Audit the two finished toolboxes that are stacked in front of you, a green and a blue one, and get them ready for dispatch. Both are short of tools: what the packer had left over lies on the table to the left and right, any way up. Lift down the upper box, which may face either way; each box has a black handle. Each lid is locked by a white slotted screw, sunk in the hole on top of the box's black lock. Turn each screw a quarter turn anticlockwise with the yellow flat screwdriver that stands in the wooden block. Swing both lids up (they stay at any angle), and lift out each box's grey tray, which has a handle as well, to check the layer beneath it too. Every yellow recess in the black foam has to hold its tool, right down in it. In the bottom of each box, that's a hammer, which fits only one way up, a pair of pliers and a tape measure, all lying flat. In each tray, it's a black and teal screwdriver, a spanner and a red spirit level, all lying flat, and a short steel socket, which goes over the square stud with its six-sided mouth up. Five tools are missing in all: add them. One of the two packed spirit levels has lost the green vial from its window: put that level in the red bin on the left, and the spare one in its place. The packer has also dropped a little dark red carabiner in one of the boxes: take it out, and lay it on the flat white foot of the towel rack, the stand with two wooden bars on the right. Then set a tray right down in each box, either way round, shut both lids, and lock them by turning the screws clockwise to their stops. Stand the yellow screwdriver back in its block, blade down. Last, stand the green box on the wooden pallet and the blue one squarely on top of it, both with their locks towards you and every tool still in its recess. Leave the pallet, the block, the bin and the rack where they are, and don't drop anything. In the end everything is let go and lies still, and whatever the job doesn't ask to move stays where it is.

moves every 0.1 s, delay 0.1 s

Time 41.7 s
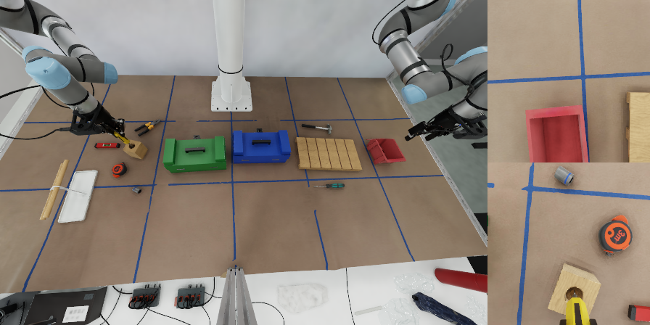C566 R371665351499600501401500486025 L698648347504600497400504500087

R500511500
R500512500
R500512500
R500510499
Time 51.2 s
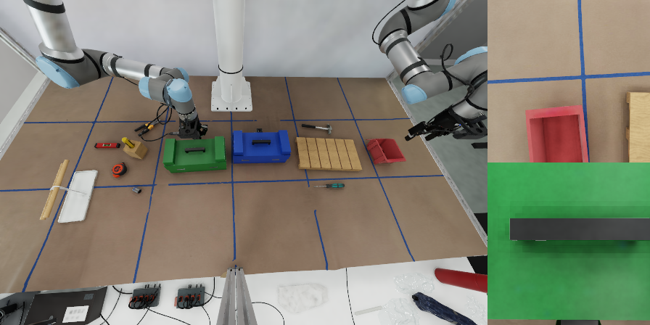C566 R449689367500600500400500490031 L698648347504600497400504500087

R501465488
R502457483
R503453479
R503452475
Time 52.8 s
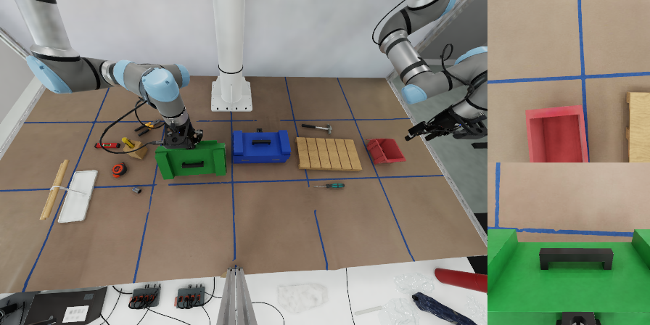C566 R453658335500600500400500490031 L698648347504600497400504500087

R505496446
R505500446
R505505446
R505508447
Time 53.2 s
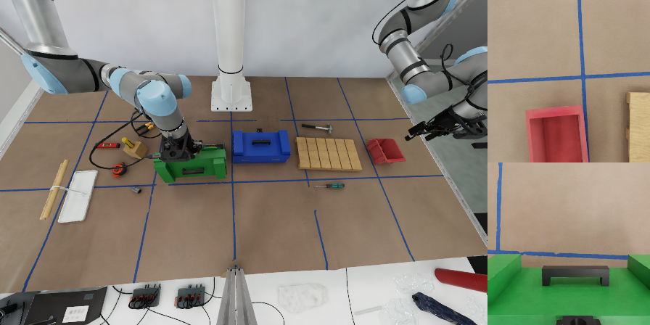C566 R454656322500600500400500490032 L698648347504600497400504500087

R504513448
R504517449
R504519453
R504521456
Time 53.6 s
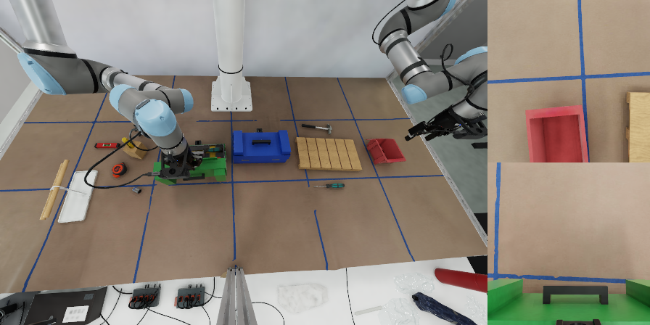C566 R455659310500600500400500490031 L698648347504600497400504500087

R503516468
R502511479
R501505488
R501502494
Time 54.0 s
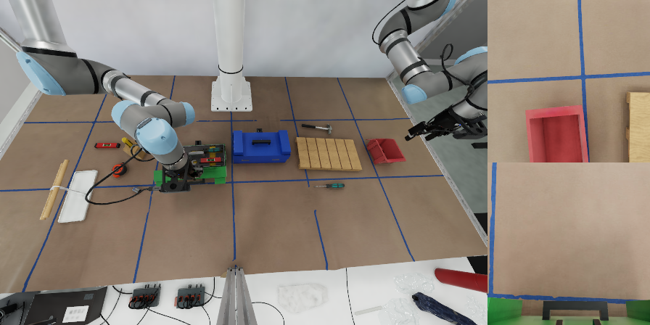C566 R456664302500600500400500490031 L698648347504600497400504500087

R501500497
hold
R501498501
R500498502
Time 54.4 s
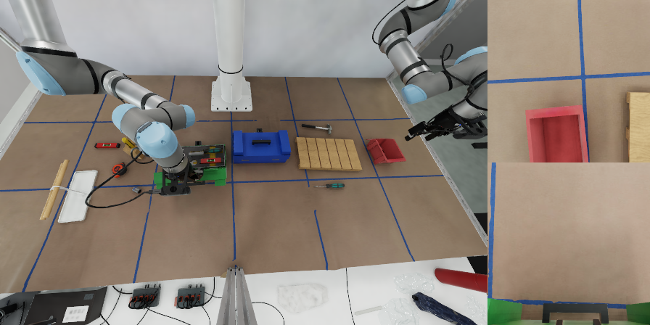C566 R456664300500600500400500490031 L698648347504600497400504500087

R500498502
R500498502500500500521
R500499502500500500521
R499500502500500500521
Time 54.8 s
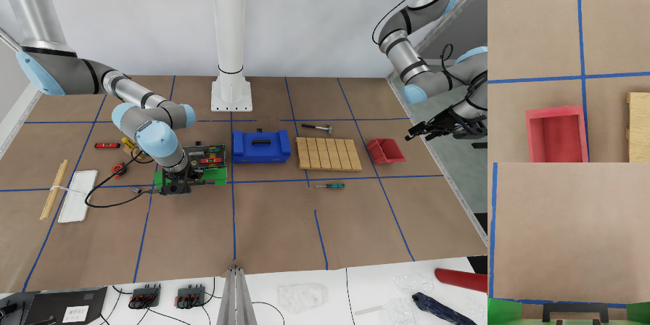C566 R456664300500600500401500490031 L698648347504600497400504500087

R499501501500500500521
R499502501500500500521
R498503500500500500505
R499503500
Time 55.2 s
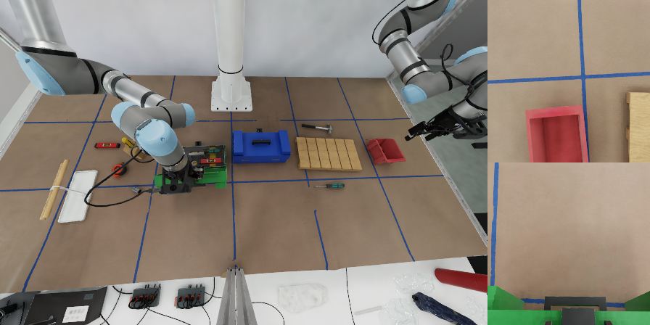C566 R456663300500600500401500490052 L698648347504600497400504500087

hold
hold
hold
hold
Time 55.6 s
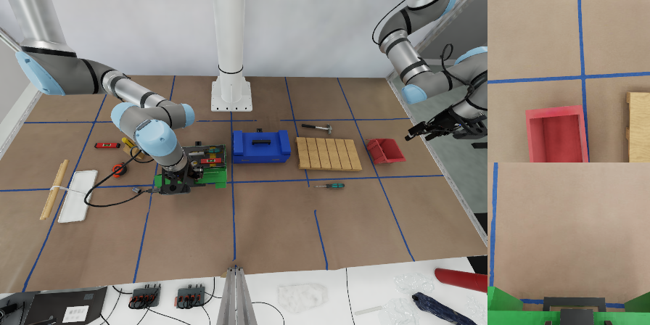C566 R456664300500600500401500490052 L698648347504600497400504500087

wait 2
R500494500
R500487500
R500478500
R501469500
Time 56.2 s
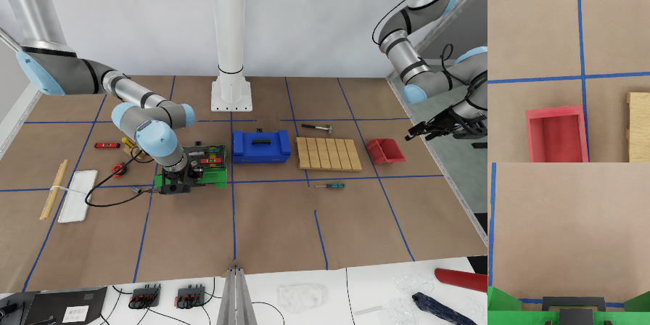C566 R456664301500600500401500490052 L698648347504600497400504500087

R501463505
R500459511
R498461532
R496463551
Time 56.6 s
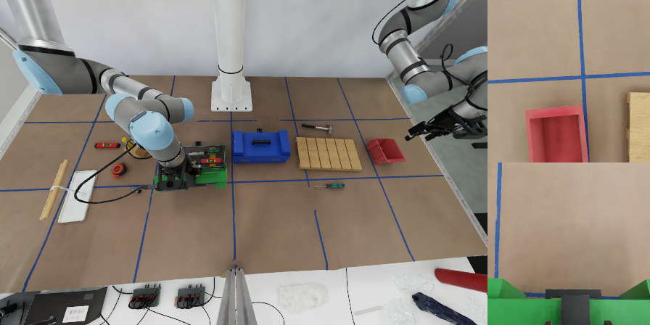C566 R456656302500600500401500490052 L698648347504600497400504500087

R494472570
R492481585
R491488594
R490492598
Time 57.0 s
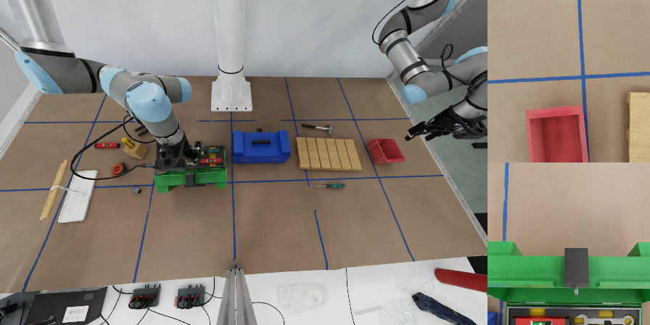C566 R455649317500600500401500490052 L698648347504600497400504500087

R490500600
R490505600
R491517594
R491526588
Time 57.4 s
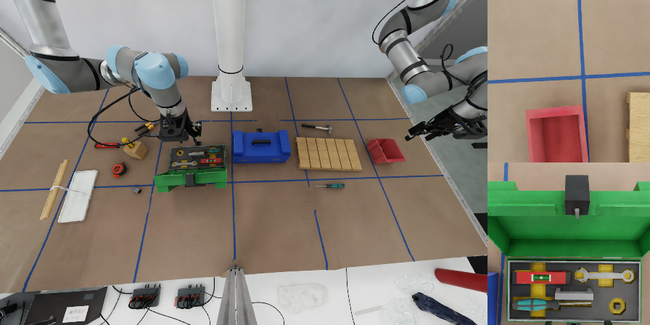C566 R452649341500600500401500490052 L698648347504600497400504500087

R493529572
R494530557
R496521537
R498514522
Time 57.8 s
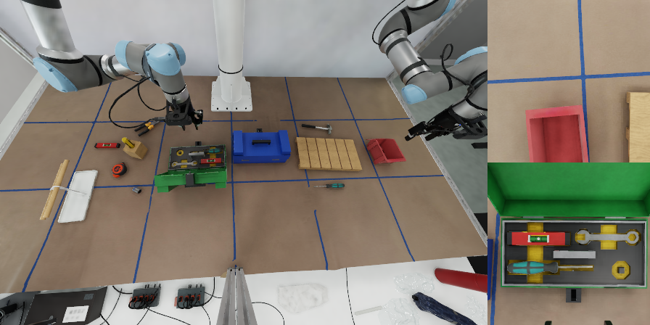C566 R450657360500600500401500490052 L698648347504600497400504500087

R499507512
R500502506
R500500503
hold
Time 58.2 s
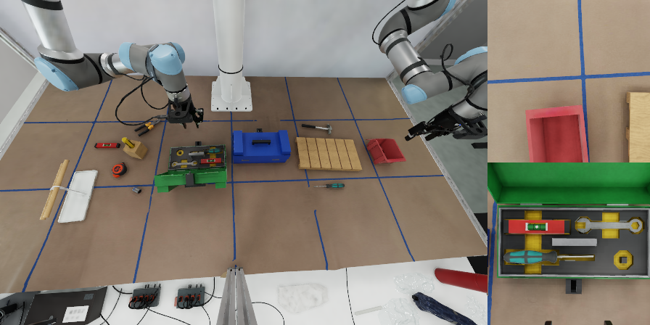C566 R450659363500600500401500490052 L698648347504600497400504500087

hold
hold
hold
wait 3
R500505494500511500482
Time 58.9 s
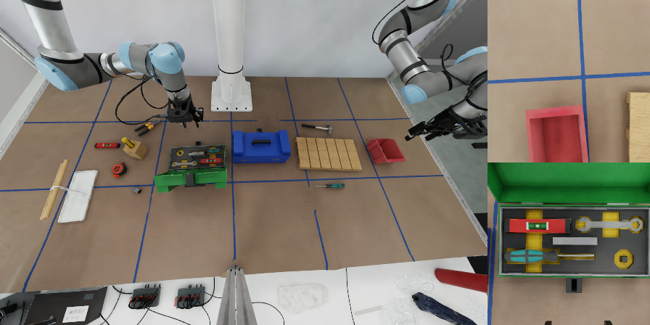C566 R450659363500600500401500490052 L698648347504600497400504500087

R501510489500521500482
R502519481500538500482
R502527474500551500490
R503532470501561500490
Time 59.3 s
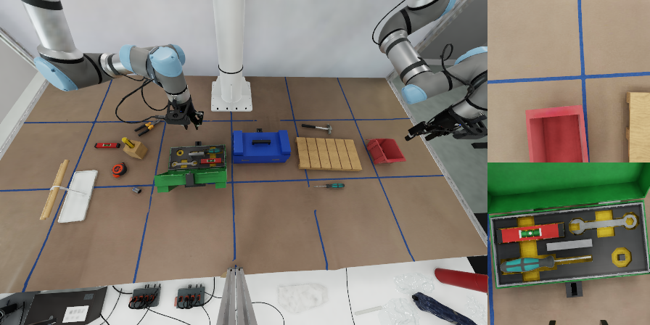C566 R450661361500600500400500506039 L698648347504600497400504500087

R503535466501568500500
R503537465501571500500
R503537464501573500500
R503537464500573500500
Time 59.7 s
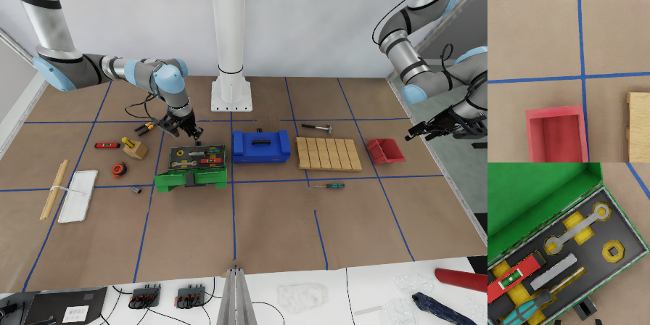C566 R451669354500600500417500556034 L698648347504600497400504500087

R503537464500573501500
R503537468500565501500
R502537472500556500500
R502537480500540500500
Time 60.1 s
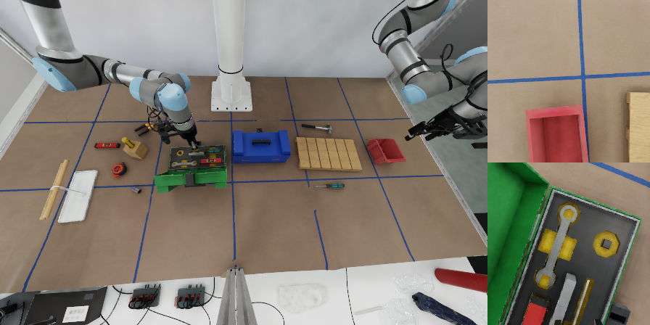C566 R452678345500600500463500593034 L698648347504600497400504500087

R501538487500525500500
R500529492500514500500
R500520497500507500500
R501512499500503500500
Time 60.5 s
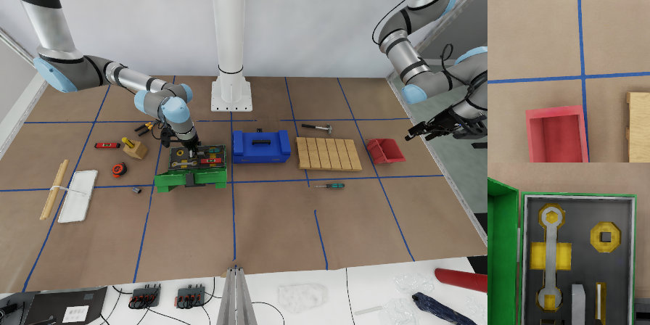C566 R452686341500600500489500599034 L698648347504600497400504500087

R500507500
R500504500
R500503500
R499502500
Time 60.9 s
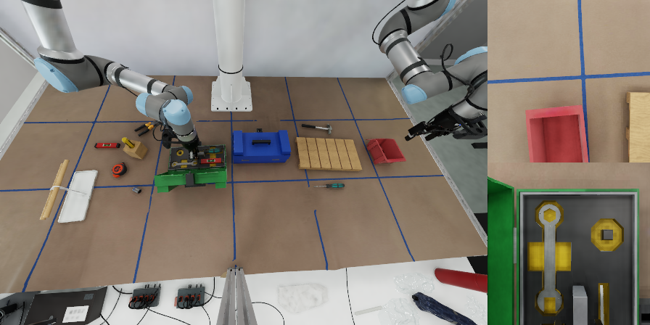C566 R452688341500600500490500600034 L698648347504600497400504500087

hold
hold
hold
hold
R500499500500500500466
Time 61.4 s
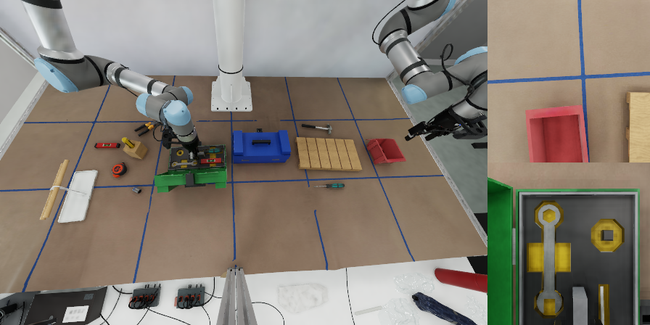C566 R452688341500600500491500600034 L698648347504600497400504500087

R500499500500500500466
R500499500500500500466
hold
R501499500500500500475
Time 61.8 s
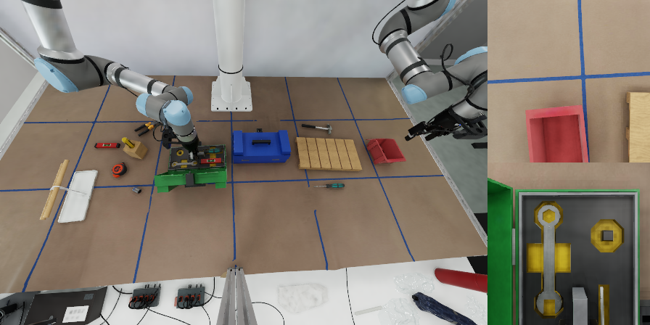C566 R452688341500600500491500600019 L698648347504600497400504500087

R501499500500500500488
R501499500500500500488
R501499500500500500488
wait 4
R500488500
R500477500
R499468507
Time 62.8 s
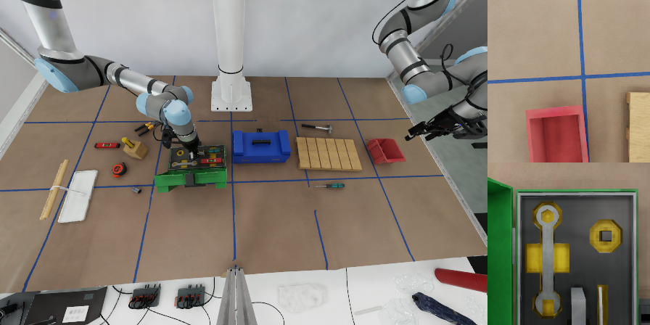C566 R452687341500600500491500600013 L698648347504600497400504500087

R498464513
R496466532
R494470549
R492478565
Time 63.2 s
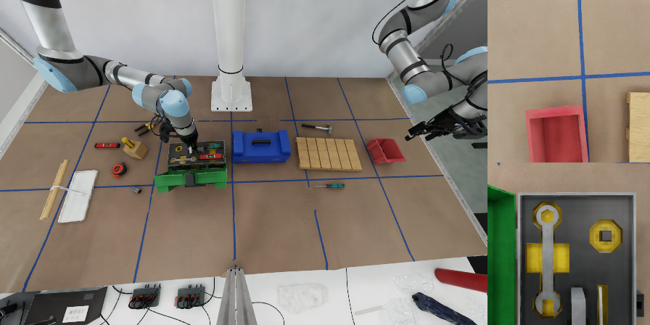C566 R452679345500600500490500600013 L698648347504600497400504500087

R491485576
R490491582
R490496585
R490506583
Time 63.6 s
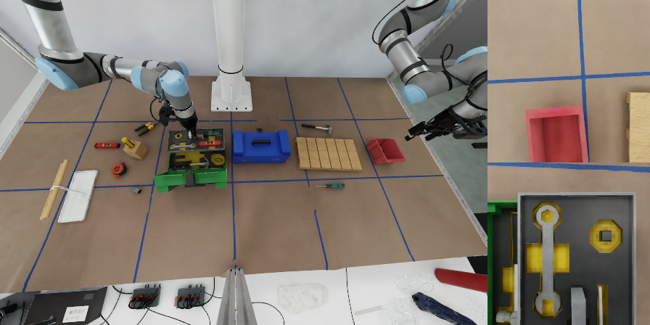C566 R450675362500600500490500600013 L698648347504600497400504500087

R491515581
R492533563
R494547547
R496556529
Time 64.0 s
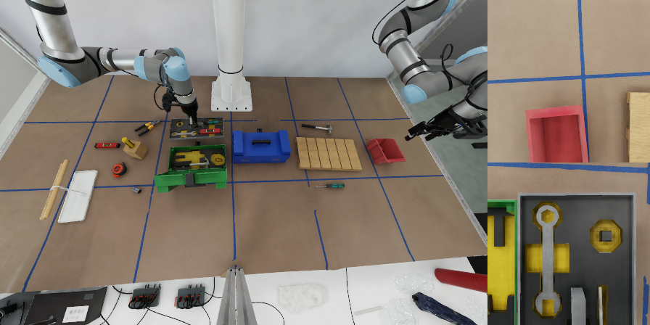C566 R448678380500600500491500600013 L698648347504600497400504500087

R497560517
R497552509
R497542505
R498531502
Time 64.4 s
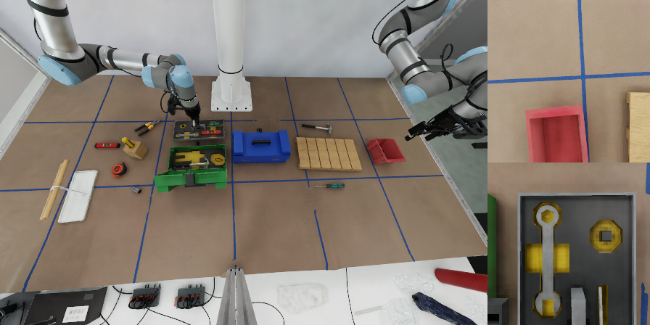C566 R448692386500600500490500600013 L698648347504600497400504500087

R498523501
R498516501
R498510500
R498507500
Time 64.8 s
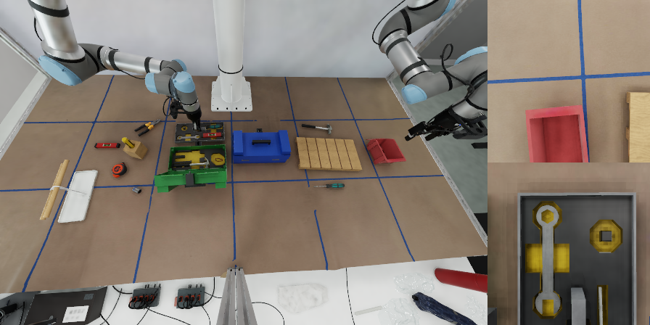C566 R448696386500600500491500600013 L698648347504600497400504500087

R498504500
R498503500
R498503501
R498502501
R498502501
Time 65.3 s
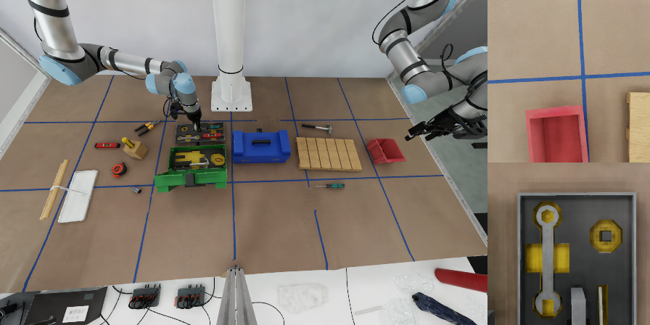C566 R448698386500600500491500600013 L698648347504600497400504500087

hold
hold
hold
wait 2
R501499499500500500522
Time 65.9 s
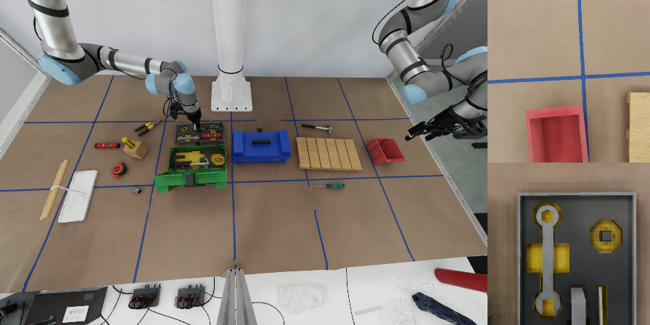C566 R447698386500600500491500600013 L698648347504600497400504500087

R501499499500500500522
R501499499500500500522
R501499500500500500522
R500500500500500500519
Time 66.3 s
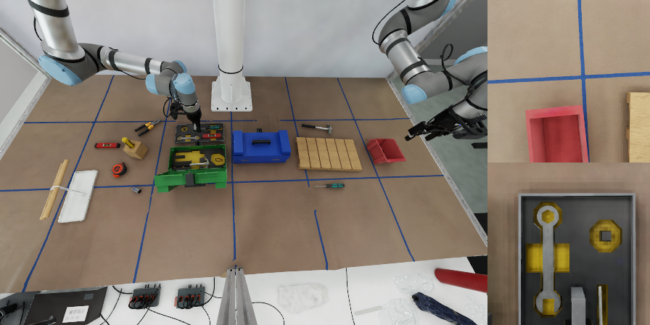C566 R447698386500600500491500600024 L698648347504600497400504500087

hold
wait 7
R500488500
R500476500
R505469494
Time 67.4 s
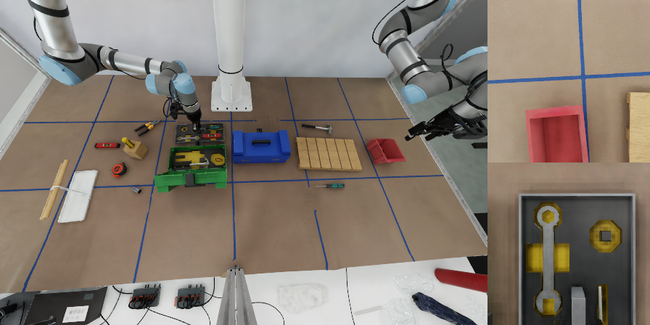C566 R447697386500600500491500600035 L698648347504600497400504500087

R511466488500501500500
R527469471500504500500
R541472456500507500500
R555475441500509500500
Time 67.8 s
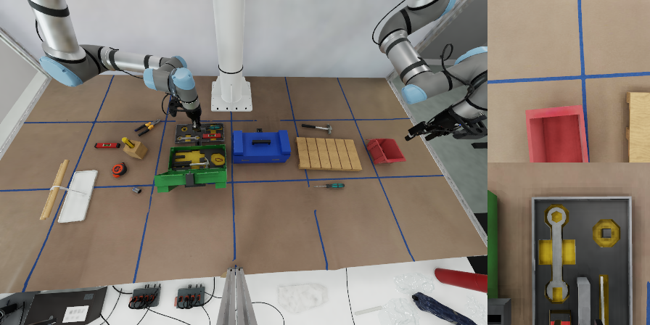C566 R451689382500600500492500600035 L698648347504600497400504500087

R564478430500511500500
R570478423500512500500
R573478420500512500500
R573478420500512500500
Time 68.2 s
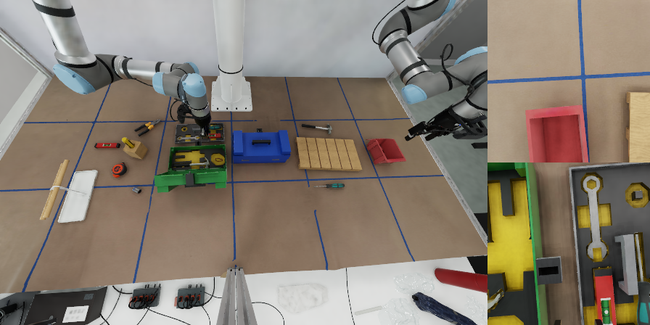C566 R465685368500600500500500600035 L698648347504600497400504500087

R572479421500512500500
R562481432500510500500
R552484442500509500500
R536488460500506500500
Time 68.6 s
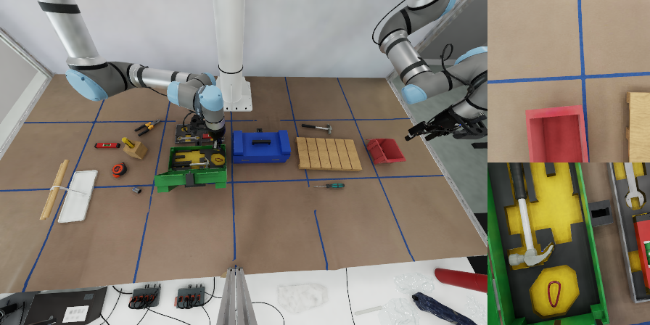C566 R483680348500600500510500599035 L698648347504600497400504500087

R523492475500504500500
R513495487
R507497493
R504498497
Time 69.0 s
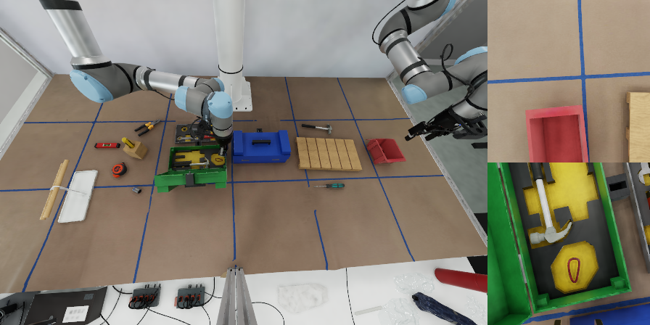C566 R488678342500600500513500599035 L698648347504600497400504500087

R502499498
hold
hold
hold
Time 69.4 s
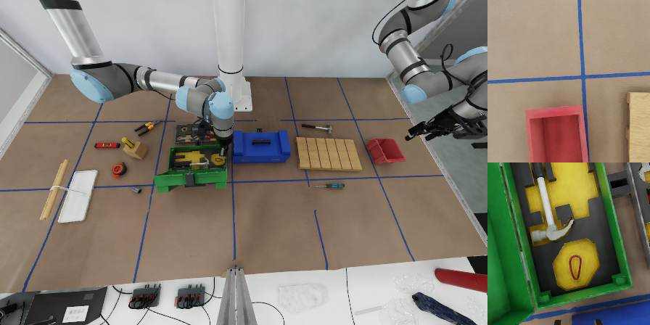C566 R489678341500600500514500599035 L698648347504600497400504500087

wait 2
R491510502500502500500
R483519504500504500500
R470533507500507500500
R462544509500509500500
R464546509500509500500
R470544508500507500500
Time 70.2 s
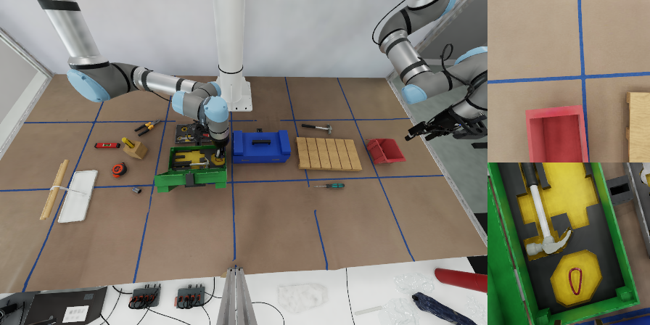C566 R483684342500600500519500598035 L698648347504600497400504500087

R479539506500505500500
R485535505500503500500
R491532503
R494530503
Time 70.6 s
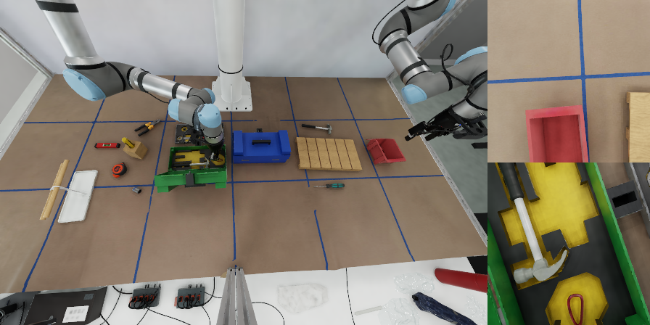C566 R478694343500600500524500597035 L698648347504600497400504500087

R496529502
R497528502
R498522502
R498515502
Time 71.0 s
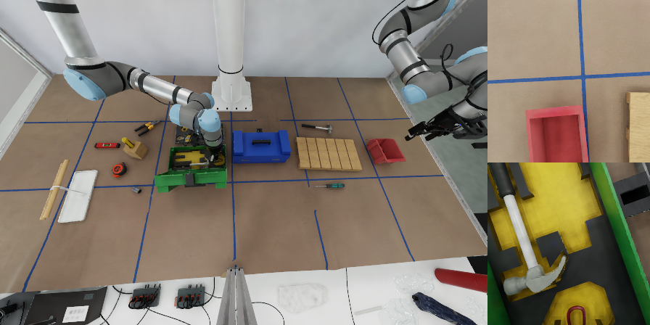C566 R477700344500600500524500597035 L698648347504600497400504500087

R499510502
R499506501
R499504501
R499503501
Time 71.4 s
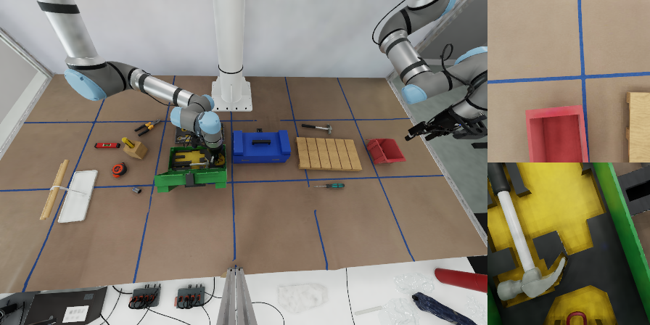C566 R477703344500600500525500597035 L698648347504600497400504500087

R499502501
hold
hold
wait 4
R500499500500500500466
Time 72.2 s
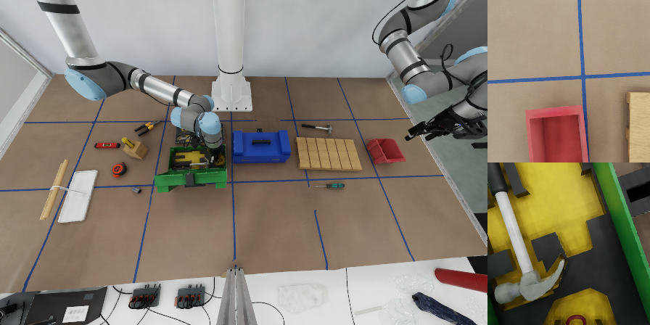C566 R476704344500600500524500597035 L698648347504600497400504500087

R500499500500500500466
R500499500500500500466
hold
R501499500500500500475
